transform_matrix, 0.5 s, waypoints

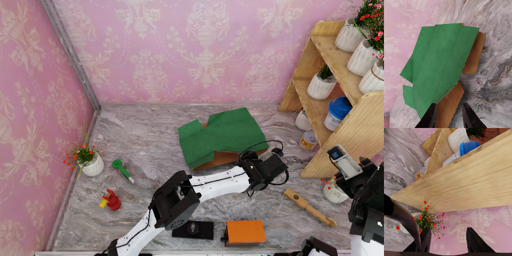R 212 -403 305, 83 -38 -42, 12 -60 79, 46. L 352 -153 123, 83 -7 -55, -49 -54 -69, 33. Camera -117 69 891, 62 0 -78, 0 -100 0
right matrix: 0.550 0.122 0.826 0.212 0.701 -0.604 -0.378 -0.403 0.453 0.787 -0.418 0.305; gripper: 0.046
left matrix: 0.248 -0.492 0.834 0.352 -0.841 -0.536 -0.066 -0.153 0.480 -0.686 -0.547 0.123; gripper: 0.033

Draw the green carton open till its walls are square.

right matrix: 0.524 0.134 0.841 0.218 0.727 -0.585 -0.359 -0.396 0.444 0.800 -0.404 0.299; gripper: 0.045
left matrix: 0.530 -0.504 0.682 0.347 -0.581 -0.802 -0.141 -0.083 0.618 -0.321 -0.718 0.130; gripper: 0.028
